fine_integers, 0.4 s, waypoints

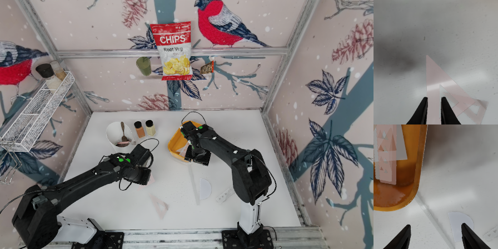R 315 -115 92, 9 1 -100, -30 -95 -3, 64. L 237 134 92, 27 -11 -96, -29 -96 3, 17. Camera -130 -65 892, 65 0 -76, -1 -100 -1
31486,-11514,9164,-30845,4691,-1302,6432,23708,13426,9243,30058,-4309,4323,1663

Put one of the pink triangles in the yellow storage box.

22037,-15056,6538,-31308,741,-3264,7366,28565,9462,12135,29650,-4013,5178,210
